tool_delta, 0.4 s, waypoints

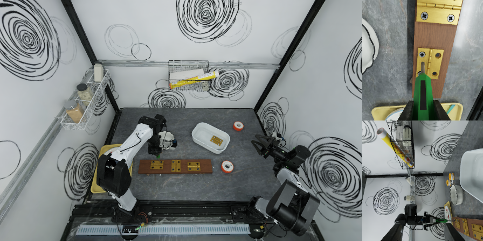R 401 649 421, -71 0 71, -1 100 -1, 49. L -118 745 392, 2 100 -3, 10 -3 -99, 21. Camera 900, 2 77 64, 100 -2 0

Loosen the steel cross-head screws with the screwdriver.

R500500500500500500501 L508500495504499506479
